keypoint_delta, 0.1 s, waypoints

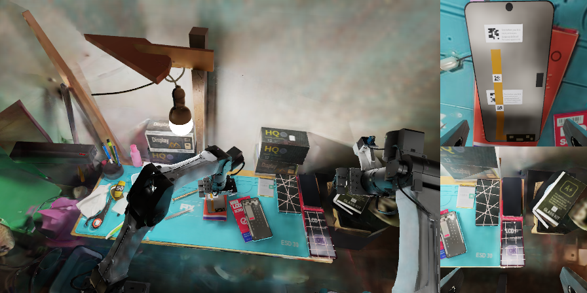R 387 536 354, 5 87 48, 100 -2 -8, 95. L 13 802 471, -1 100 7, 99 0 15, 94. Camera 846, 2 74 67, 100 -3 0

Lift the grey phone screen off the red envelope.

R500500500 L495513502503501507494500503
